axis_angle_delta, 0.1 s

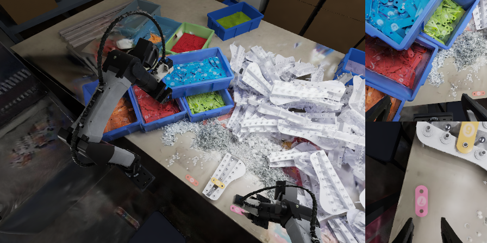R 184 -175 56, -13 38 -92, 95 32 0, 38. L 276 347 294, 45 -2 -89, -2 -100 1, 93. Camera -8 -3 823, 39 32 -87, 64 -77 0

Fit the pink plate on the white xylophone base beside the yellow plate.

right position: -0.4 -0.1 -0.7; rotation: -0.36 0.93 -0.04 0.6
left position: 0.0 0.0 0.0
